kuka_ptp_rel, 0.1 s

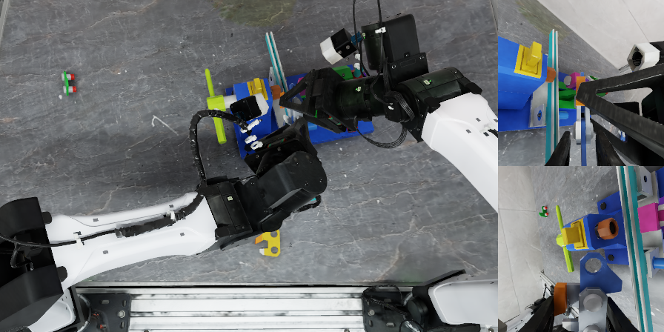R joints 20 87 65 -32 -37 40, 319 -79 181, 21 73 -65, -4 -66 -75, 47. L joints -67 100 61 3 -42 -71, 283 -77 174, 85 -31 -42, 5 -75 66, 26. Camera 3 6 815, 32 -1 -95, -1 -100 1

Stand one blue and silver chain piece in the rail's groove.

R: GRIP(2.6)
L: PTP_REL {A1 -0.01, A2 0.06, A3 -0.01, A4 0.07, A5 0.00, A6 0.01}
L: GRIP(25.1)
